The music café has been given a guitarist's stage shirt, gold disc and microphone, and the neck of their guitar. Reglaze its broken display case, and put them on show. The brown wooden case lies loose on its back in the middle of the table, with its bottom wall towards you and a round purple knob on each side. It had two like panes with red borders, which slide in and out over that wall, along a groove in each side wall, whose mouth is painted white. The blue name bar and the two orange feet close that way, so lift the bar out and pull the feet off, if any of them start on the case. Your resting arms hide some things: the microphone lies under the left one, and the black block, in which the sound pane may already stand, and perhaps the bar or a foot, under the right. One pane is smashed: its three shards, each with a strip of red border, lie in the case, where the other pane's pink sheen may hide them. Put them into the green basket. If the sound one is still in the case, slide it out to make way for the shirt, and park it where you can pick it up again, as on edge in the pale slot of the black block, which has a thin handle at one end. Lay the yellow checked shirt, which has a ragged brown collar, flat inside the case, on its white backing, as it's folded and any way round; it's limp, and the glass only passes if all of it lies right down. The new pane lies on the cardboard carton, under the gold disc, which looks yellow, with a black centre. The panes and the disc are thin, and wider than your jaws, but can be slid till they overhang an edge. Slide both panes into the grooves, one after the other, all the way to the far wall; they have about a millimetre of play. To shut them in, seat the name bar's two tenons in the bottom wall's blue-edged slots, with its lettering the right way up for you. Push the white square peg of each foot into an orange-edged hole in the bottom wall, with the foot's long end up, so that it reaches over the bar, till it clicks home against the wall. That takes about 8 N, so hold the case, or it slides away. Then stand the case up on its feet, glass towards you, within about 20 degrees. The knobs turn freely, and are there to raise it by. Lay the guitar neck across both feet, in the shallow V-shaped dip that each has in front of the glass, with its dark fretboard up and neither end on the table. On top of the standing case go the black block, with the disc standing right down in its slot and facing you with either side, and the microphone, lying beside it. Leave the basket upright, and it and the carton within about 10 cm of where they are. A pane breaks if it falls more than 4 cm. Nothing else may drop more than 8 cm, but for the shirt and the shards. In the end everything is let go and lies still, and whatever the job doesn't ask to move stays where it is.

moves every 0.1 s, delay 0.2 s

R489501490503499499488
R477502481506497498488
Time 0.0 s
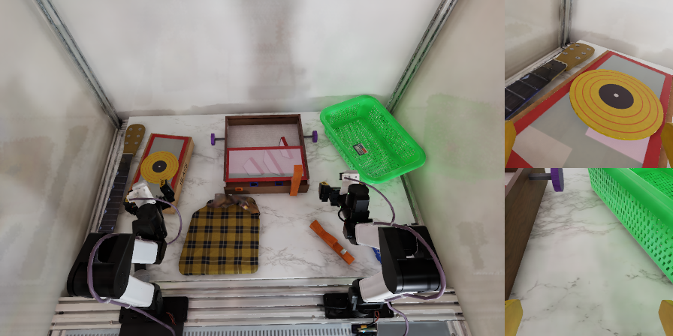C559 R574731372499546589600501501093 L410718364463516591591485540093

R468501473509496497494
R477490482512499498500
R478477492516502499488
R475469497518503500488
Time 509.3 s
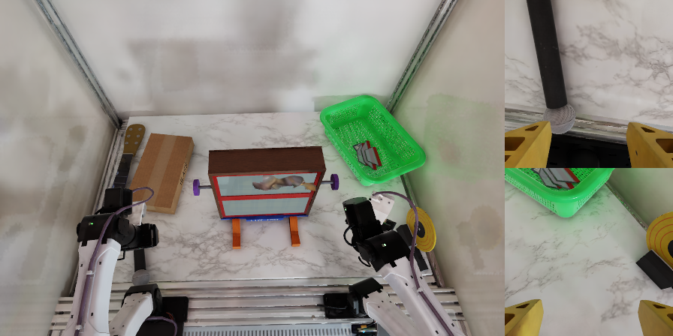C559 R587706330546565561584491446067 L420711314497598519599500515050

R519502505510517501500 L479519506497494498500
R518501505510517501506 L480519505497495497500
R519501506511518501506 L479521503496494497500
R523505505511520500500 L474527498494491497500
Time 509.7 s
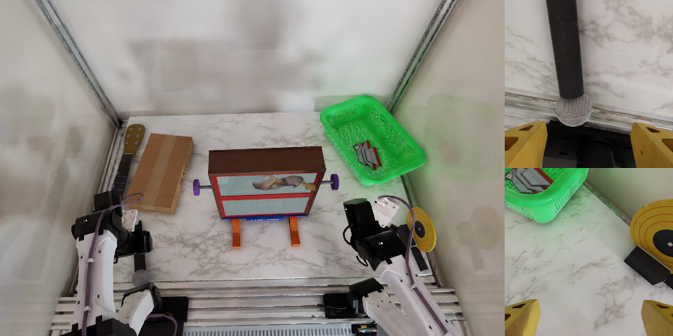C559 R592710330555563555575491435072 L413719309499600504598501520053

R518502505510516500500 L480520504498493499500
R521504505512519499505 L486511512503496501500
R526507504513523499505 L489503518506498502500
R532513502514528498508 L489500519507497503500
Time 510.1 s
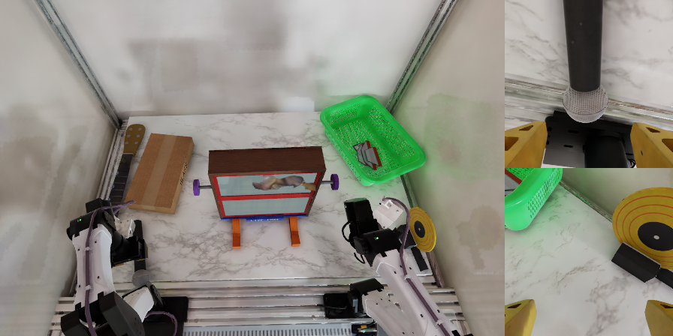C559 R597714329563561548566490426075 L409726304503600493597498526053

R533515502515530497505 L490500518507496503500
R531516502515528496508 L490500518506495503500
R528515501514526496505 L491500516506495502500
R524509501514522496500 L493500513505496502500
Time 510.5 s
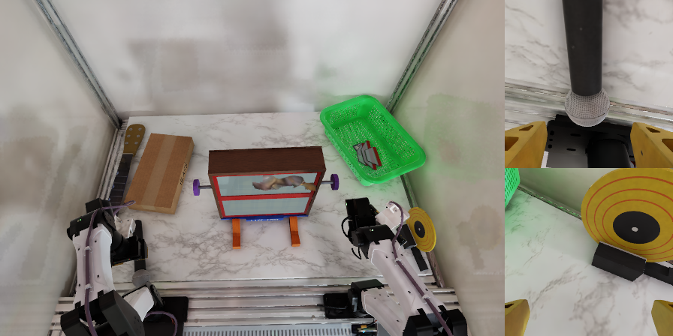C559 R606724328576558531544489411086 L409726305503600495597499524053

R519506501513518496505 L495498510504496501500
R515505499511515496505 L498498506503498501500
R513505498509512497500 L499498504
R512504498508511497500 L500497502
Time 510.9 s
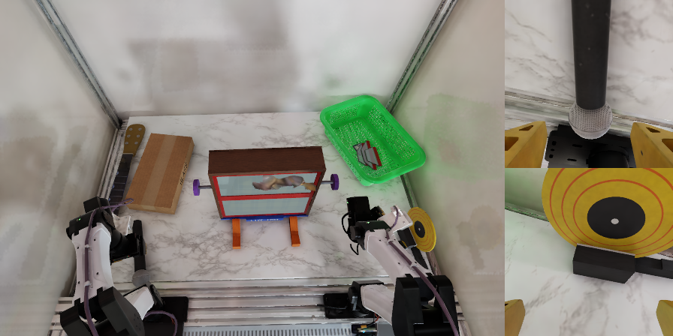C559 R612729326581554520529492404092 L407727308501600498596500527053

R511502498507510497500 L500497501
R510501499507509497500 L500498501
R510501498506508497500
R510502498505508497500
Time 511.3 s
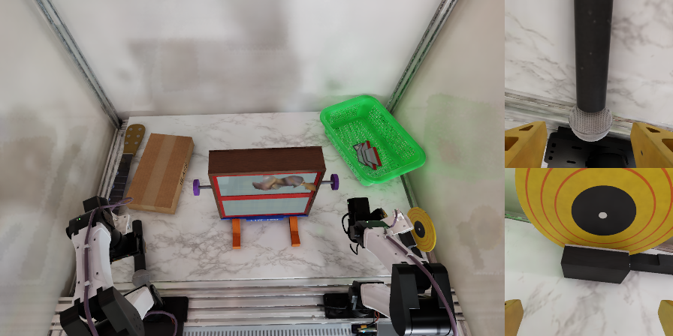C559 R614732325583553516522494403092 L406726309500600499596500528053

R510502498505508497500
R508500499505507498500
R506497500505506498500
R505496501505505498500
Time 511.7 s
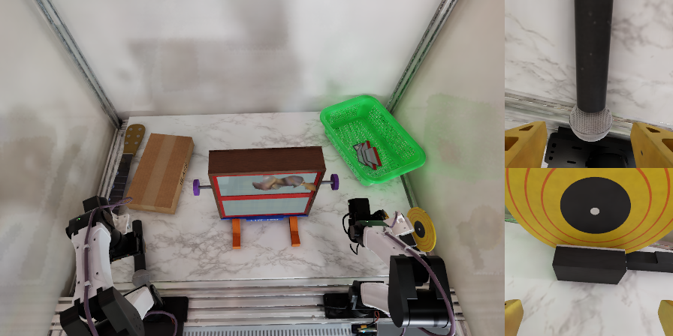C559 R615734324584553513519494402092 L406726309500600499596500528053

R505496501504504498500
R505495501504504498500
R505495501504504498500
R505495501504503498500
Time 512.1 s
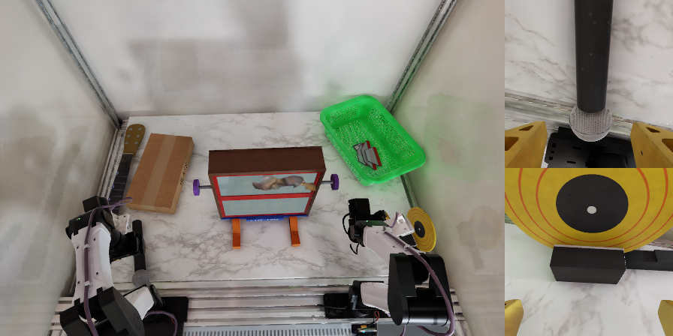C559 R615734324584553512518495402092 L406726309500600499596500528053

R503496502503502498500
R502497502
R501498502
R500499502
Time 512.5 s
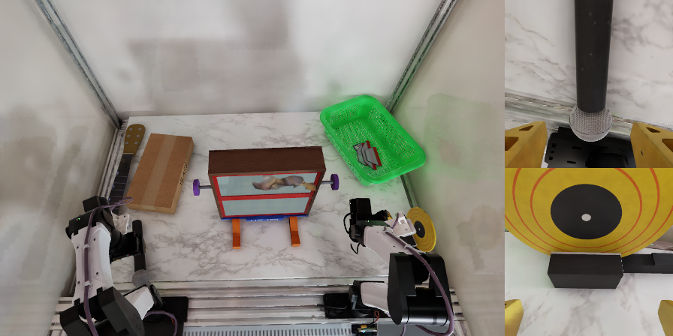C559 R616733324585551511515497401092 L406726309500600499596500528053

hold
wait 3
R506504510504499500500 L499514502502501501500
R511508519508499500500 L498529506505502502500
R511509518507498500500 L498530506505502503500
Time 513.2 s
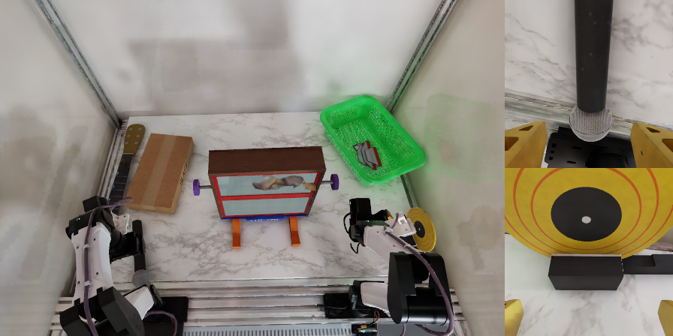C559 R617733325586550511514498401092 L406726309500600499596500528053

R510515512504497501500 L500533502503502502500
R510518508501496502500 L500530503503502502500
R508518505499497502500 L500528501502502501500
R507518504498496503500 L502525497500502500500
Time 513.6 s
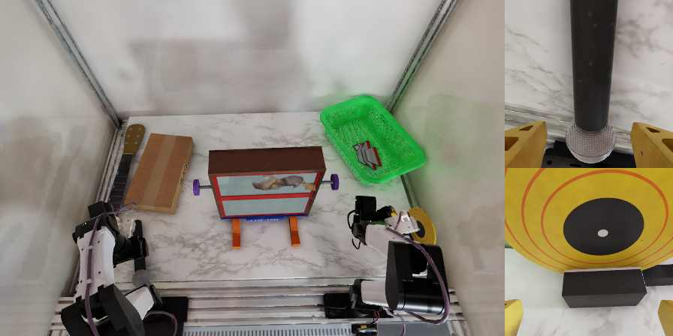C559 R621735328587548513512505401092 L407734308500600501596500528053

R506517503498496503500 L503522496499502500500
R506517500497496504500 L504521494497501499500
R503516499497496504500 L504519493497501498500
R501514500497495504500 L503515495
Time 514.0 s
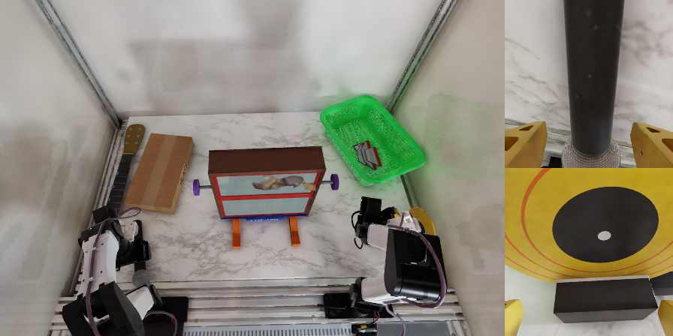C559 R625739328588547510510503401092 L407740307500600501596500527053

R501513499497496504500 L502512496
R502514498496496504500 L502510497
R502514497496496504500 L503510497
R502515497496496504500 L503510496
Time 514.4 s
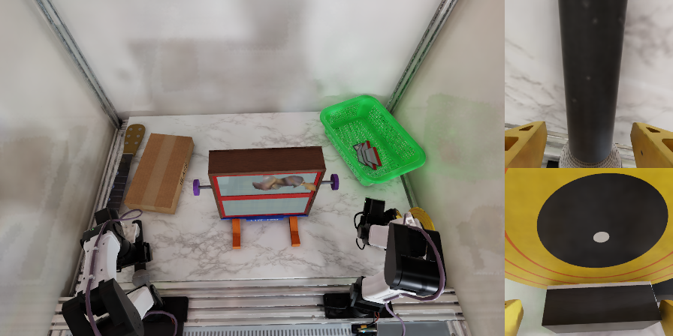C559 R627741328587548510510502401092 L407741307500600500596500527053

R500513498497496504500 L503510496
R498511499498496504500 L502508496
R496509500498496504500 L502505499
R495509500498496504500 L501502500
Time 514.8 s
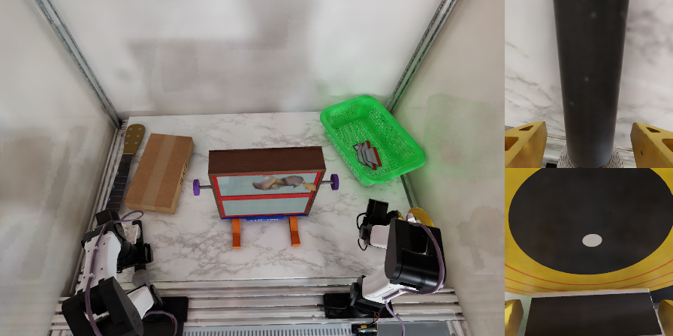C559 R629742327587548508509499400092 L408743306501600499596499526053

R495509500498496504500
R495509499498496504500
R496508499498496503500
R497505500499497502500
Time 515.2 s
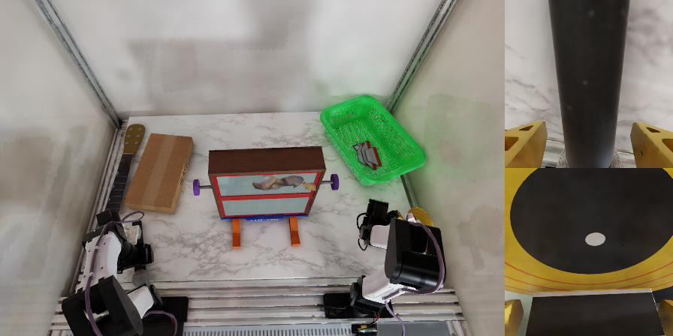C559 R629743327587549509511499401092 L408743306501600499597499526053

R499502501
hold
hold
hold
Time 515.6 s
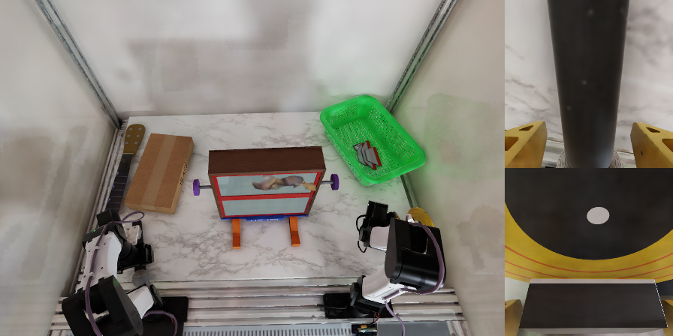C559 R628745327585551511514498401092 L408743306501600499597499526053

hold
R500500499500501500469
R500500499500501500469
R500500500500501500483
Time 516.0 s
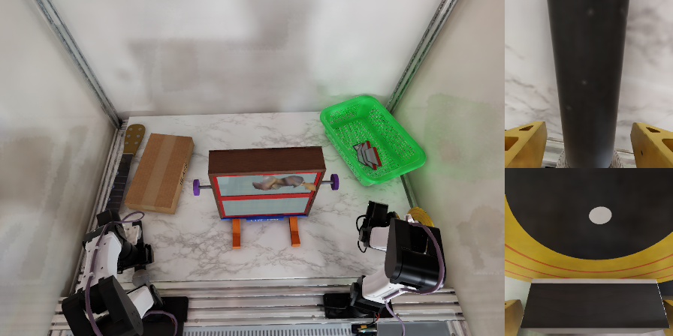C559 R628745327585551511514498401085 L408743306501600499597499526053

R500500500500501500490
R500500500500501500490
R500500500500501500490
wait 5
R499502496497500501490
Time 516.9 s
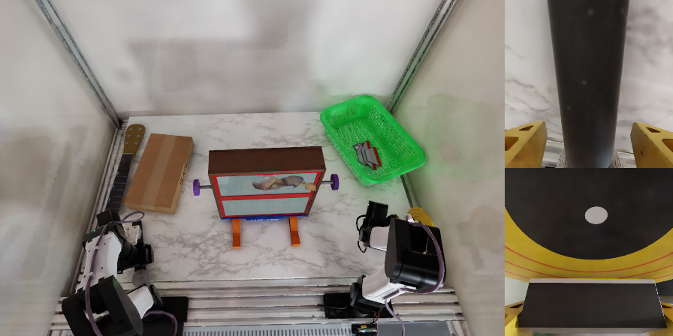C559 R628745327585551511513498401072 L408743306501600499597499526053

R498504493495500501490
R497494491493500502490
R497484489492500502490
R497472488492499502490
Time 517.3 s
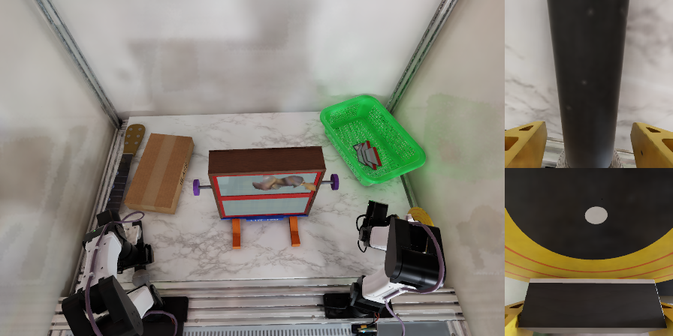C559 R628745327585551510513498401072 L408743306501600499597499526053

R498462492494499501490
R497449510501495498490
R494441522505491496490
R483437527503484496490
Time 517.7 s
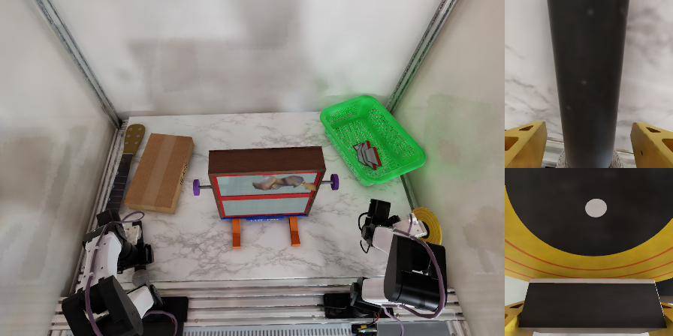C559 R627738324584554506513492401072 L408743306501600499597499526053

R473434529499478495490
R466432527497475495490
R464432522496474495490
R463432515496474495490
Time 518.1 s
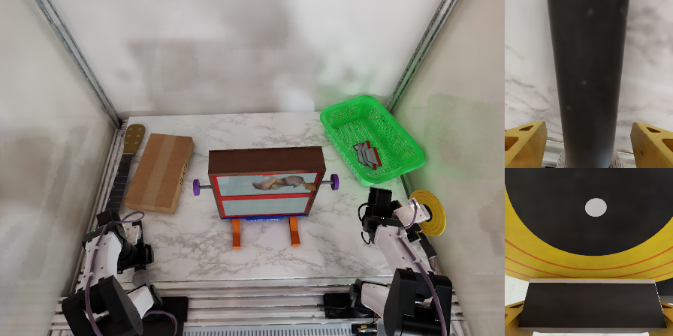C559 R619718334582551524530497405072 L408743306501600499597499526053

R462432511496474495490
R460432507497474495490
R459432505498474495490
R457433503499474495490
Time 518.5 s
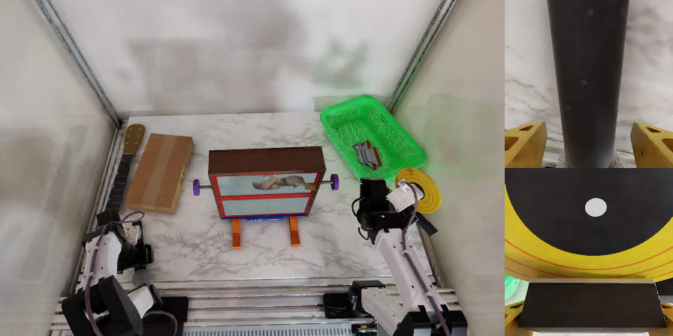C559 R608701339576550542551495414072 L408743306501600499597499526053

R457433502499473496490
R455436501500473497490
R454439500500473498490
R450445503499472499490
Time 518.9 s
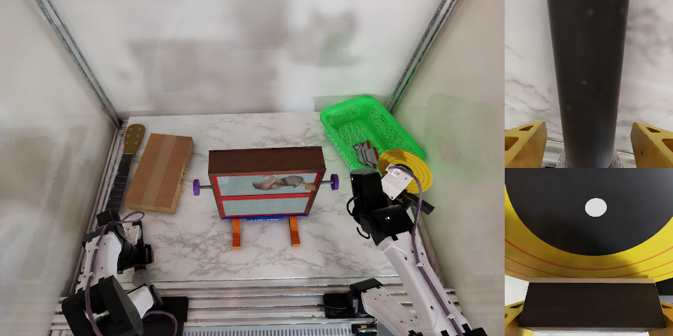C559 R593682342563549561572493431072 L408743306501600499597499526053

R447450506499472499490
R450460508499475500490
R455466507500478500490
R459470507501480501490
